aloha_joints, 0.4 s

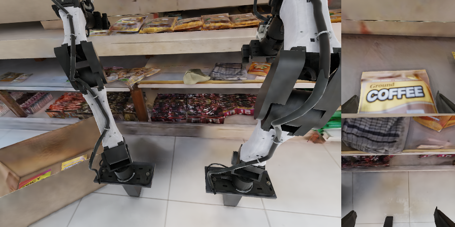R joints -14 78 99 -84 -5 -11, 278 -263 486, 48 -2 -88, -3 -100 1, 92. L joints 28 116 139 -45 21 9, 517 412 603, 94 9 -34, 8 -100 -2, 91. Camera -264 -36 736, 74 14 -66, 12 -99 -7
[0.486, 2.021, 2.423, -0.784, 0.374, 0.159, 0.99, -0.248, 1.353, 1.724, -1.459, -0.093, -0.193, 1.00]

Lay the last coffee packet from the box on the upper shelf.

[0.561, 1.772, 2.183, -0.658, 0.471, 0.095, 1.00, -0.248, 1.353, 1.724, -1.459, -0.093, -0.193, 1.00]
